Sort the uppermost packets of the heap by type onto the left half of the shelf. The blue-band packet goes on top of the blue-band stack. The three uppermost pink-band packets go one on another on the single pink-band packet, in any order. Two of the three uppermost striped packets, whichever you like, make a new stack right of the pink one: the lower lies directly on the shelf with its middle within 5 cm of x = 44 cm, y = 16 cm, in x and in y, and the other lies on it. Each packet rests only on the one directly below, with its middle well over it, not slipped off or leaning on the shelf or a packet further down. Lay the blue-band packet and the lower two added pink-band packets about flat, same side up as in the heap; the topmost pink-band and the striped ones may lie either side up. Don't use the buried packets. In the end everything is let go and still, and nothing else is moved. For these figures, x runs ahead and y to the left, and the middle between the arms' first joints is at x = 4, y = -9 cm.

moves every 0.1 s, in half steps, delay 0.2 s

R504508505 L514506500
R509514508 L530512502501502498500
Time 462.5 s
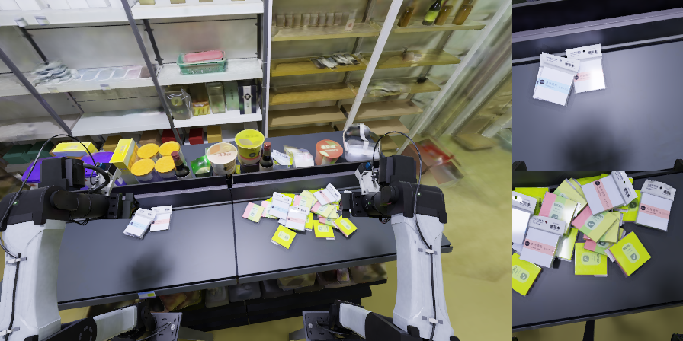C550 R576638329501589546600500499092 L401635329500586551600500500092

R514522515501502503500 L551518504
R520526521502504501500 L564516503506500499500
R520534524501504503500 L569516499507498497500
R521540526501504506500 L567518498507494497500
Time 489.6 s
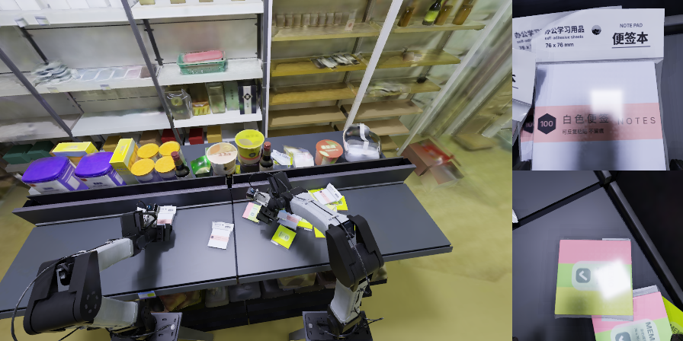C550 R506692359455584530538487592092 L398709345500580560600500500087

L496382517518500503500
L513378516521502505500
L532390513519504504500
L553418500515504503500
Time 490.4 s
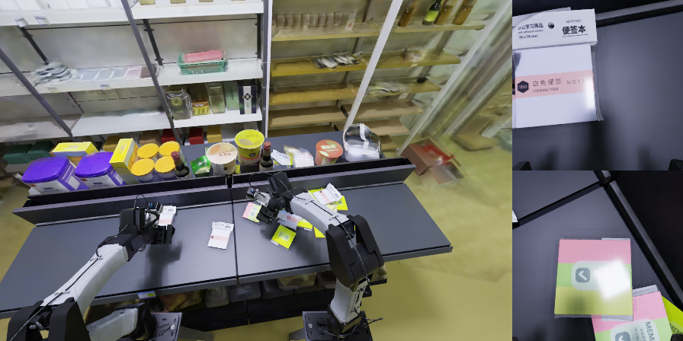C550 R506692359455584531538487592092 L409694337504583556600499494087

L566474478507496500500
L565478477507494500500
L563480476507494500500
L565480477506494499500
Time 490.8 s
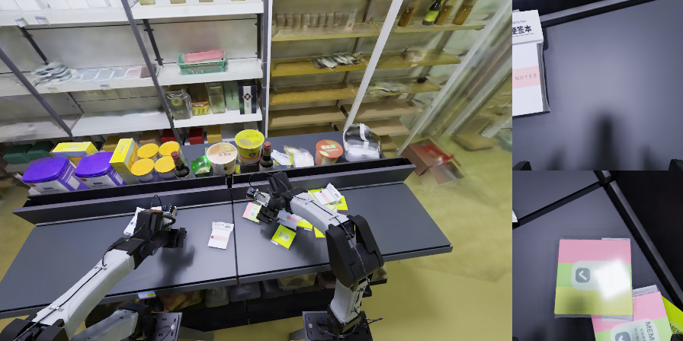C550 R506692359455584531538487592092 L423692332506583556599500488087

L565480477506494499500
L565476480507492497504
L569474485508492496500
L567472491509492494500
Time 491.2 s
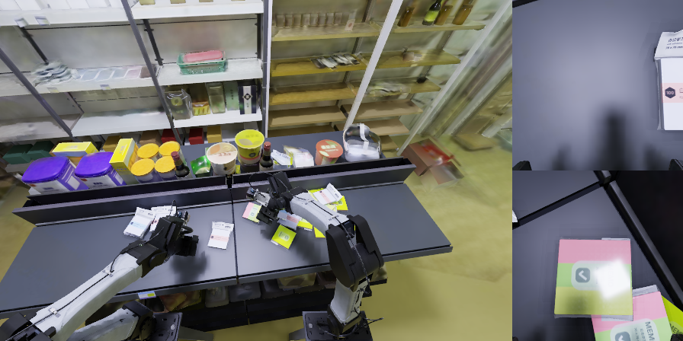C550 R506692359455584531538487592092 L435693325507585553599502484087

L563468497512492494500
L552468502512490494500
L544472506510492492500
L538474509510492492500
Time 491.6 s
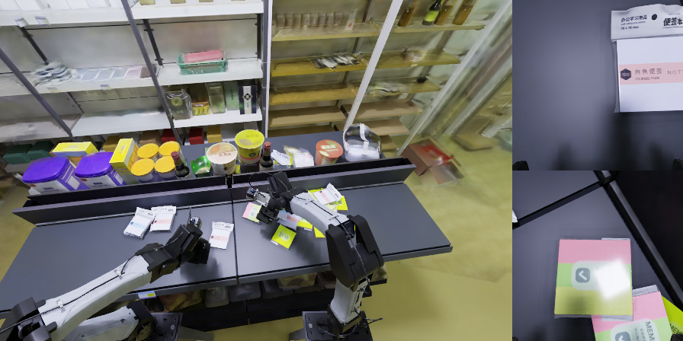C550 R506692359455584531538487592092 L446694320507586551598503482090

L535474510510494492500
L534472511510494492500
L530470513510496492500
L526470515510496492500
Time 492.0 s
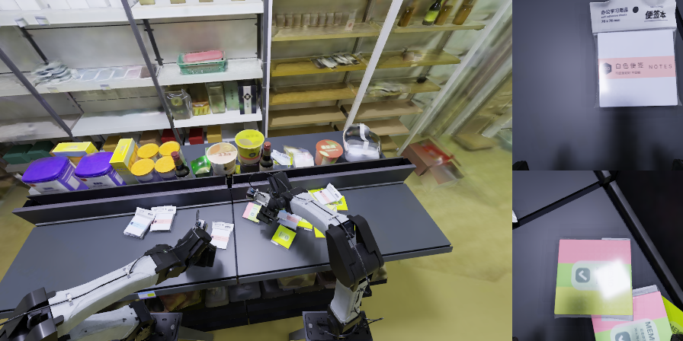C550 R506692359455584531538487592092 L450695318506586550598504482090

L527472514510496492500
L528472512510498492500
L528472512510498492500
L524470514510498492500
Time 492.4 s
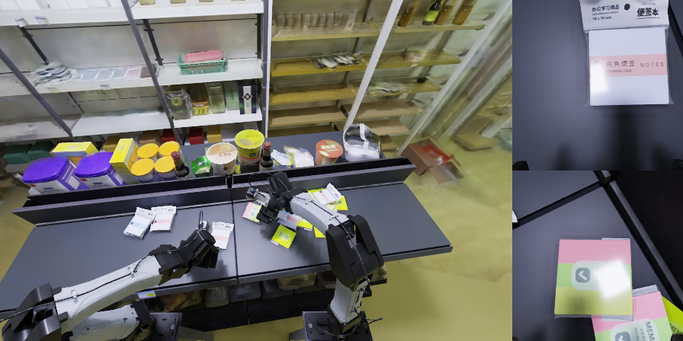C550 R506692359455584531538487592092 L452696317506586550598504483090

L522468518511496491500
L519466518513496492500
L518466520513496492500
L518466520510498492500
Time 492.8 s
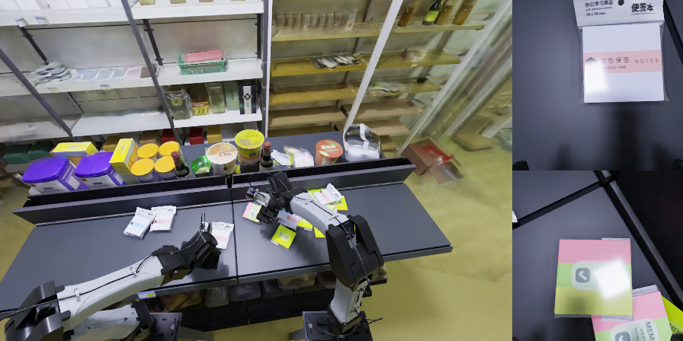C550 R506692359455584531538487592092 L453697316506587550598504482090

L518468520510498492500
L514474515509498494500
L507486507505498496500
L504492505
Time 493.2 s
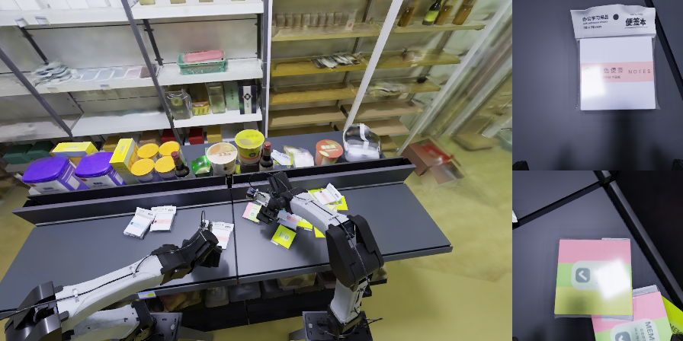C550 R506692359455584531538487592092 L455694318507585552599502483090

L502492504
L503494502
hold
hold
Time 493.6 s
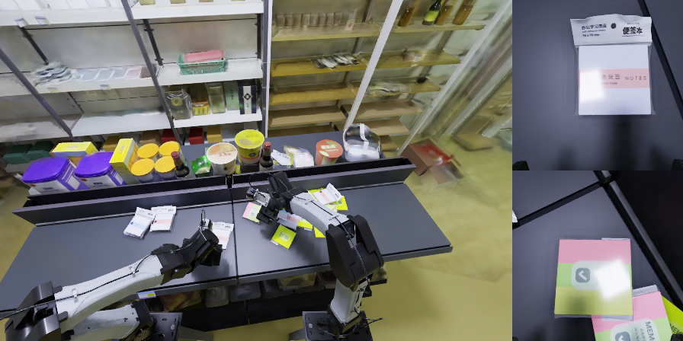C550 R506692359455584531538487592092 L455693319507584554599502484090

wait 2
R492506502 L502508508
R483514503498502499500 L503518514
R474530506 L503538524
R462546505496502499500 L498558528495500507500
R458566508491502499500 L492574529492502509500
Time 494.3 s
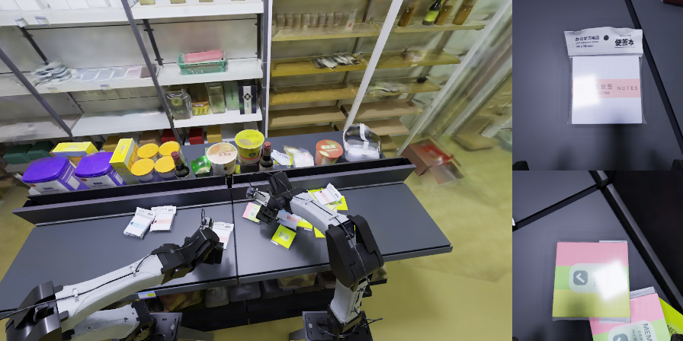C550 R505692359455583532539486591092 L458692321510582556599498484090

R464576507490504498500 L491580520490504510500
R473564508491504496500 L488574506488504511500
R480552511494504498500 L489570495488506511500
R487548515 L490564493489506509500
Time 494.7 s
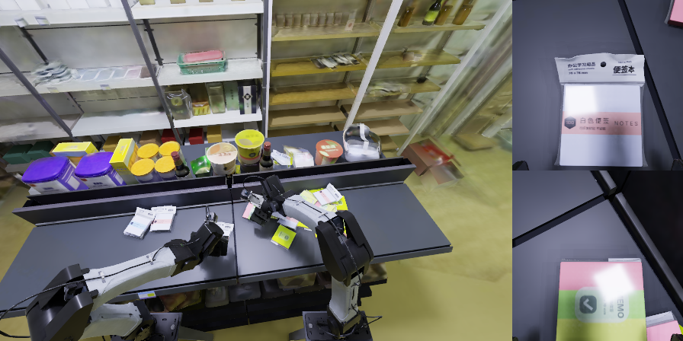C550 R499698360454583531539487591092 L460698329510580559599498487090

R490546515 L491562492489506509500
R493542510495500497500 L486556488487504508500
R494538508495500497500 L486552485487504508500
R495536511 L485550487488504506500
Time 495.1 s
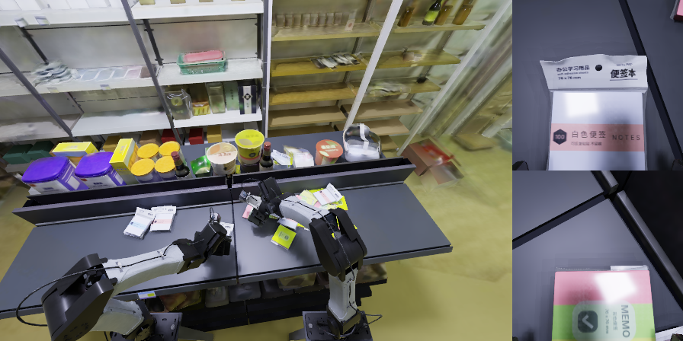C550 R498703361454583532541488591092 L462703331509580559599499486090

R494538513 L488550486488504506500
R495534511 L484546484489504509500
R496532512 L484548484489504509500
R495530514 L488546486490504508500
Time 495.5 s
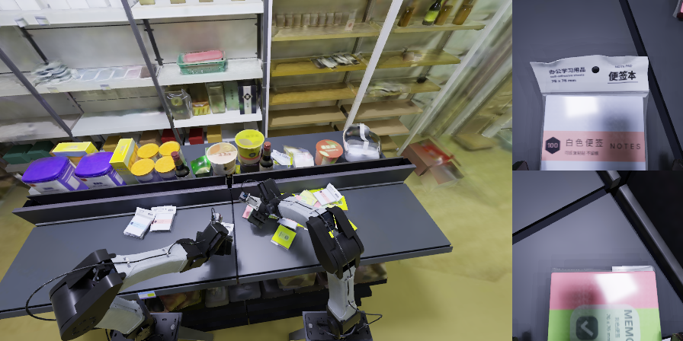C550 R498706362454583531541488591092 L462705332509581558599499486090

R495530514 L486544485490504508500
R495526511 L484540481490504508500
R495520511 L484534481490504508500
R495518511 L482534480490504508500
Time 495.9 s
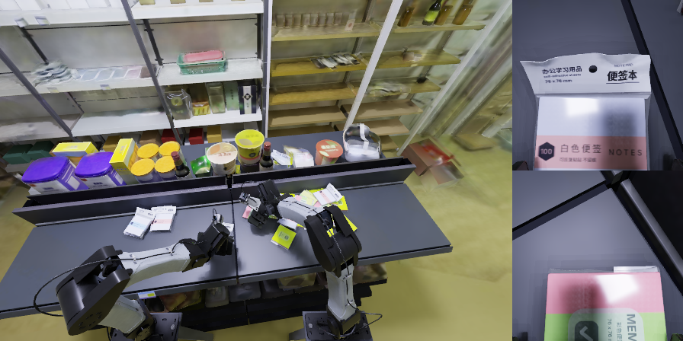C550 R497708362455584531541489591092 L463707333509581558599499486090

R495518511 L482534480490504508500
R495518511 L482534480490504508500
R494514508 L484528484491504506500
R495504507 L491516492493504503500
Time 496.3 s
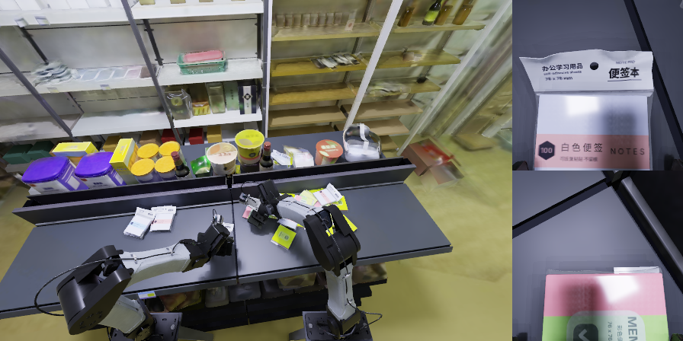C550 R497709362455584530540489591092 L462709332508582557599500486090

R497498505 L495508497
R499498504 L499504497
hold
hold
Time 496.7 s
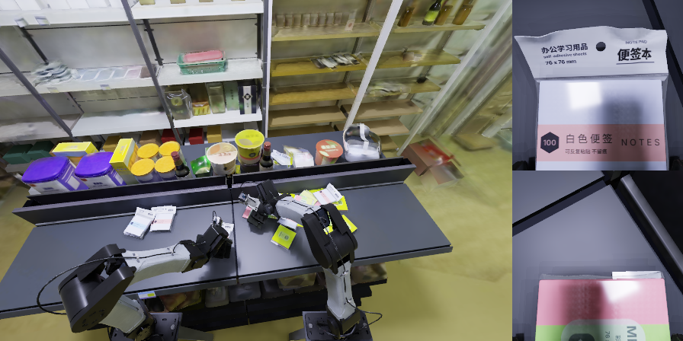C550 R497710363455584530540489591092 L461711330508584554599501484090

hold
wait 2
R500500500501498498460 L500500500500500500460
R500500500501500498460 L500500500500500500460
R501500498500500500460 L500500500500500500460
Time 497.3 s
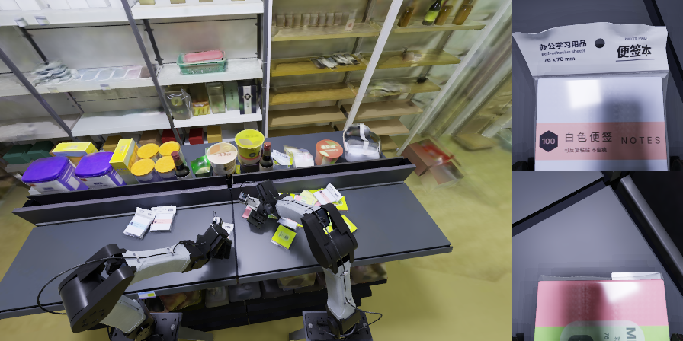C550 R497710363455584530540489591084 L461712330508584554599501484083

R501500498500500500460 L500500500500500500460
R501500498500500500460 L500500500500500500460
R497490505 L505488506
R495480511 L509478511
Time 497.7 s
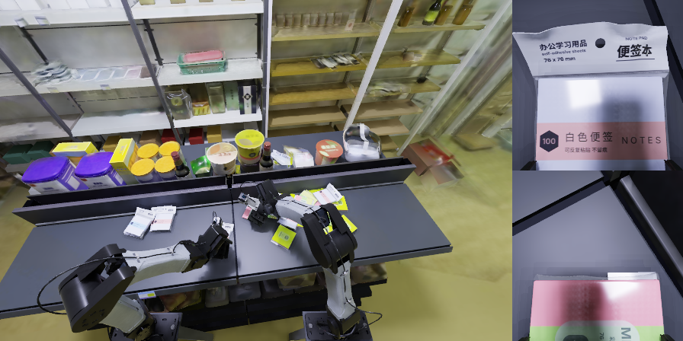C550 R497710364455584530540489591076 L461712330508584554599501484076

R493458510 L501454513
R497440505 L491432516
R499432497 L484418516506500495490
R499418497 L491404523511500491490
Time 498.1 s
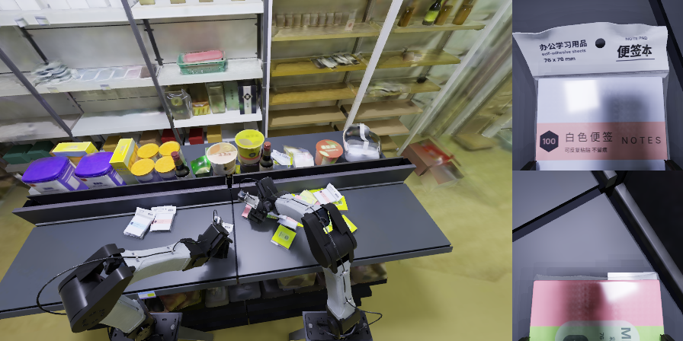C550 R496708364456585529540490591076 L459711330505586551599503484076

R499414502508500506490 L500412524512502489490
R495414507511500508490 L506426523511502491490
R495430507510500507490 L510446517510502492490
R496448502508500506490 L513456516510502492490
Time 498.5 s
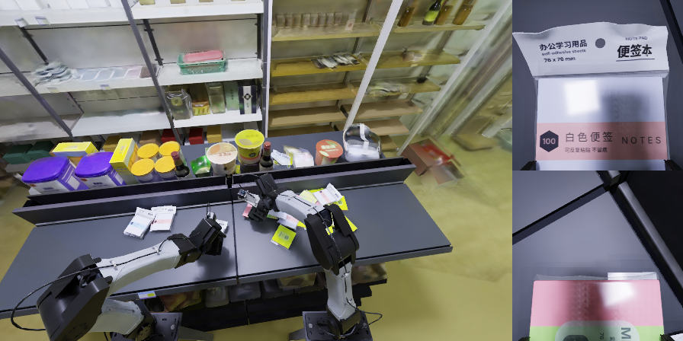C550 R497703363458587526540492591076 L455703330505586551599504485076

R497456501507500505490 L513458516510502492490
R497458501507500505490 L513460516510500492490
R499458502507500505490 L513460516510500492490
R498458503508500506490 L513460516510500492490
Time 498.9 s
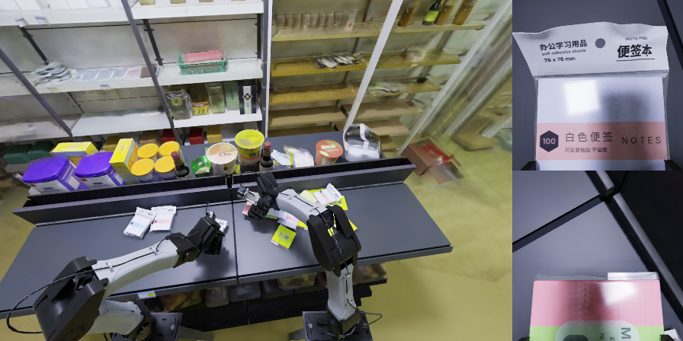C550 R497701363457586527540491591076 L455702330505586551599504484076

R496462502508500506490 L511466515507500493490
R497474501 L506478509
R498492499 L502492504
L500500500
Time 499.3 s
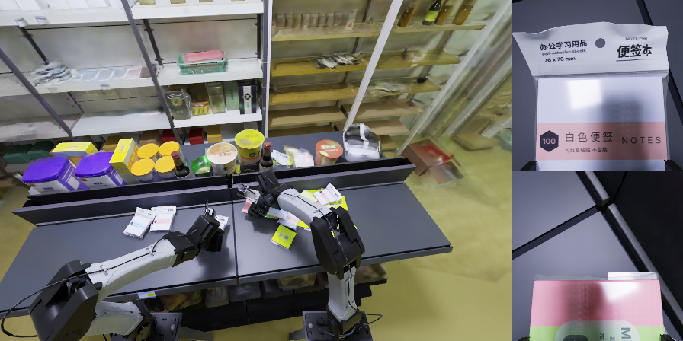C550 R497696364456585530540489591076 L456697332508584554599501484076

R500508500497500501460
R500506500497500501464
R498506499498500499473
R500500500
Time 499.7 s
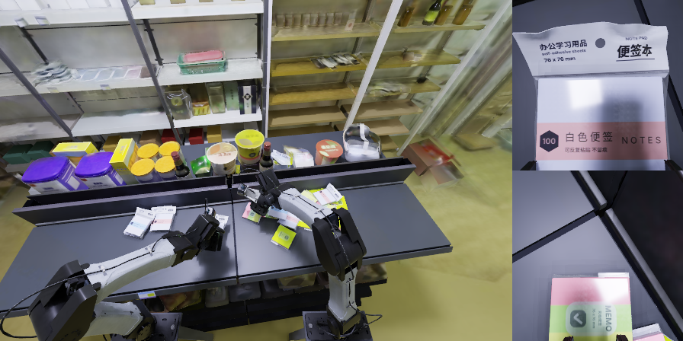C550 R497694364455584531540488591016 L456697332508584554599501484076

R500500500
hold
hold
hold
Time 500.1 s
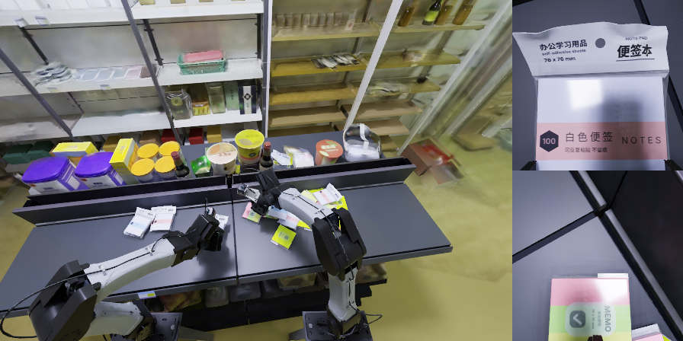C550 R497694364455584531540488591000 L456697332508584554599501484076

R508500496498500499540 L489492502
R513500492498500499540 L478484504500498500490
R520496485497500501540 L460472509500494500490
R530494477496498499540 L449464513501494498490
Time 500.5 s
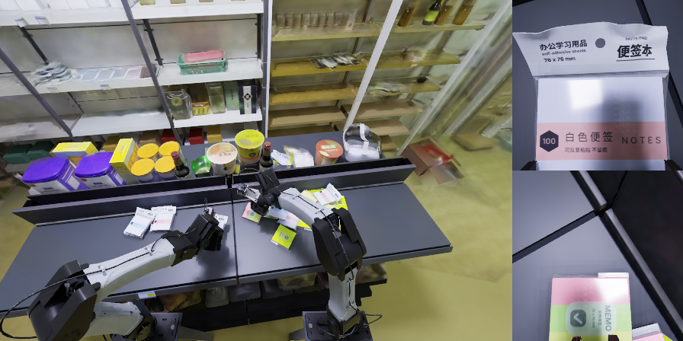C550 R497694364456584531540488591028 L455697332508584553599501485076

R528510471493498500540 L437470517503494499490
R521532470491498499523 L433478516503496499490
R503554475491498499508 L429492514499498502490
R490562483494498498500 L427504507496500502490
